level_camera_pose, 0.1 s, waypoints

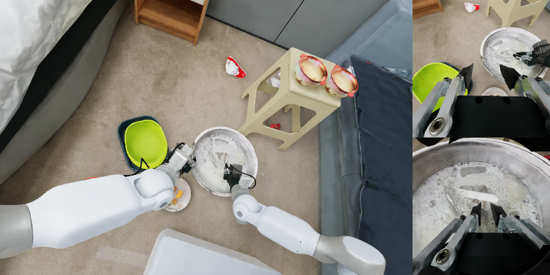R 366 945 258, 4 67 74, 100 0 -6, 24. L 127 752 243, 42 70 58, 81 0 -58, 60. Camera 1025, 24 90 38, 97 -26 0
R591736315504567574600500494024 L532688311542570558581500442060

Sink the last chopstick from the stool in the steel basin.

R592736316505567574600500493026
